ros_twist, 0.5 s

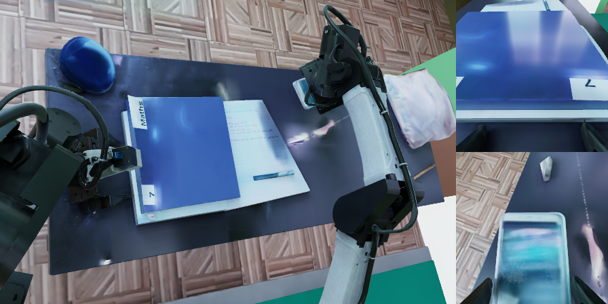R 587 -271 73, 43 -49 -76, -76 -64 -2, 74. L 256 120 12, 35 -84 -42, -93 -38 -1, 91. Camera 45 263 726, 38 -41 -83, 16 -85 50

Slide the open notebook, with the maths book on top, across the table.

right_twist: {linear: {x: 0.000, y: 0.000, z: 0.000}, angular: {x: 0.00, y: 0.00, z: 0.00}}
right_gripper: {position: 0.060}
left_twist: {linear: {x: 0.051, y: -0.087, z: 0.005}, angular: {x: -0.02, y: 0.00, z: -0.06}}
left_gripper: {position: 0.091}
